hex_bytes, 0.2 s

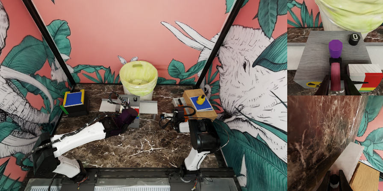R 269 857 545, 13 55 82, -9 -82 57, 15. L -84 676 436, 4 51 86, 100 0 -4, 26. Camera 904, 2 77 63, 100 -3 0

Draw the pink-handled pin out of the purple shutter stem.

7FC8057F97FA7F7814FFF800800800800800800BCA
